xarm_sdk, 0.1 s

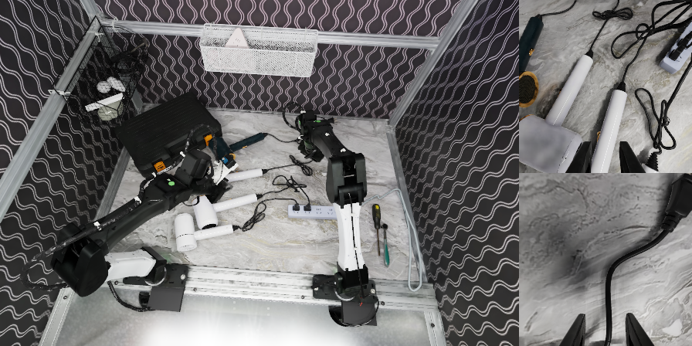R 500 -219 32, 24 -21 -95, -58 -81 4, 34. L 269 94 172, 45 -53 -72, -76 -65 1, 26. Camera -163 -30 988, 51 2 -86, 7 -100 1
right.set_servo_cartesian([500.0, -219.4, 32.3, 177.7, -18.4, -34.6])
right.set_gripper_position(309)
left.set_servo_cartesian([269.4, 94.2, 172.0, 179.1, -44.1, -48.4])
left.set_gripper_position(237)

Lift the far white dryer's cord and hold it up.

right.set_servo_cartesian([512.2, -227.6, 20.3, 179.0, -19.3, -37.6])
right.set_gripper_position(312)
left.set_servo_cartesian([269.3, 94.2, 171.9, 179.0, -44.0, -48.4])
left.set_gripper_position(235)
